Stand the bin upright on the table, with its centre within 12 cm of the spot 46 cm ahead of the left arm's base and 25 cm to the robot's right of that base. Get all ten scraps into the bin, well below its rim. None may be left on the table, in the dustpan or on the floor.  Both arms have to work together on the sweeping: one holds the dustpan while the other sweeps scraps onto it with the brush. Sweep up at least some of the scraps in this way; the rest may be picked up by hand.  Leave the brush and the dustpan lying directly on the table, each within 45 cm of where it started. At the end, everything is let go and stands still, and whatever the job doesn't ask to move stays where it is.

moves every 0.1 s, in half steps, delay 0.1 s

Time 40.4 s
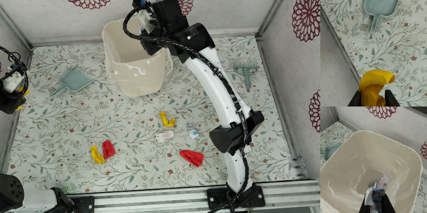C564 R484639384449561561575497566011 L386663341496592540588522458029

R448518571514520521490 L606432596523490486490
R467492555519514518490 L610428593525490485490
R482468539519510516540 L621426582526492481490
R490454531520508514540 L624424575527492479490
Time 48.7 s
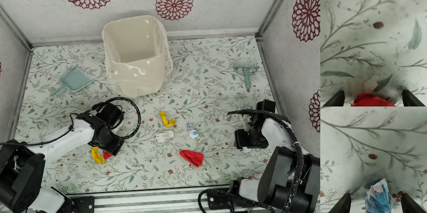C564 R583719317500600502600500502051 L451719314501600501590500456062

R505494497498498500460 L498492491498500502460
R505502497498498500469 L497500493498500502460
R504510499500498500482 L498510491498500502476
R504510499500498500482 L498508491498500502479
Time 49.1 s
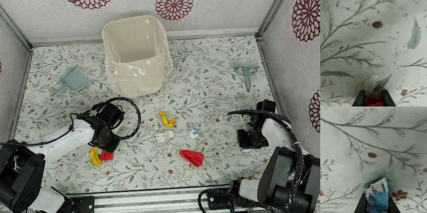C564 R583719317500600501600500502019 L451719314501600501590500456022

R505510497498498502482 L498508491498500502479
R503508494 L496508491498500502479
R503508494 L496508491
R503508494 L496508491
R503508494 L496508491
R503508494 L496508491
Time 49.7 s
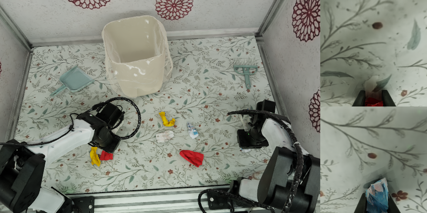C564 R583719317500600502600500502019 L451719314501600501590500456022

R503508496 L498508491
R503508496 L496508491
R503508496 L496508491
R501508496 L498480491
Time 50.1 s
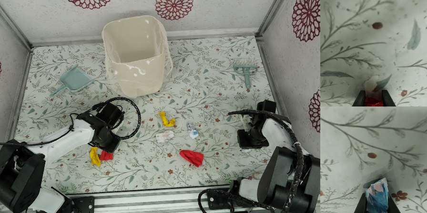C564 R583719317499600502600501503018 L451719314501600501590500456022

R503508496 L498454491
R503508496 L497398493509500498490
R503508496 L502346500520500490490
R503508496 L509320516534500484490
R501508496 L510326522536498483490
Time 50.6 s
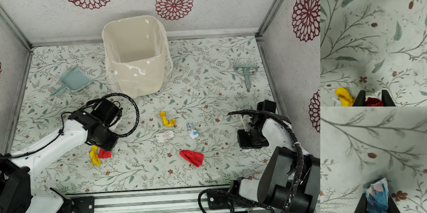C564 R583719317499600502600501503018 L452705315505600508590499456021

R501508496 L520352547529498485490
R503508496 L529368573525498488490
R503508496 L536370599527498489490
R503508496 L536370609529498487490
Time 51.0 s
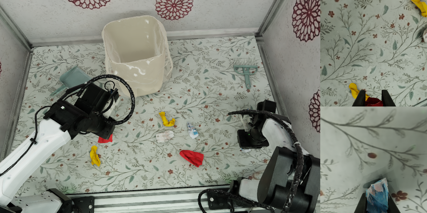C564 R583719317499600502600501503018 L458681324516595526590497456021

R503480496 L527366611533498488490
R503450496 L523360610535498486490
R502398502511492504490 L519352612540500485490
R501352504523486508490 L513350611541500486490
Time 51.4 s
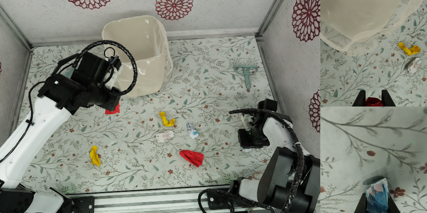C564 R584716317499600501600501503018 L464660343524587543590496457021

R493338513531478508490 L509352612543500486490
R479346524531472510490 L507354611545500488490
R456376557523470508490 L513388623545500488490
R446392587519474506490 L521420634543500490490
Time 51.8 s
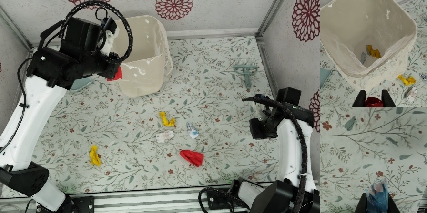C564 R586691322500598520599498511018 L467638361530574561591498459021

R429398613520476504490 L535482645536500491490
R424404622522482504490 L549518656534500490490
R412404617523488507490 L550542634528502491490
R405404614525490507490 L545544617526502493490
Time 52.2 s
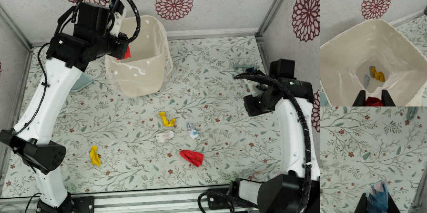C564 R576674341497595531596495526018 L473642382531567568591499459021

R392404607527492509490 L531526583522502494490
R387404600527492509490 L525510562519502496490
R377404590528494512490 L515486540519502496540
R372404585528494514490 L509474528517502495540
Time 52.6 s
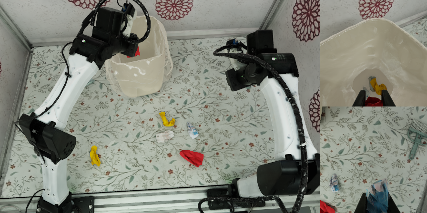C564 R558660358490590543593493535018 L478654392532565569591499459025

R359404575529494518490 L504468519517502497540
R355402568531492520490 L505468517515502497513
R347402552530492524490 L491442494515500499507
R343398545532492526490 L479416472516500499500
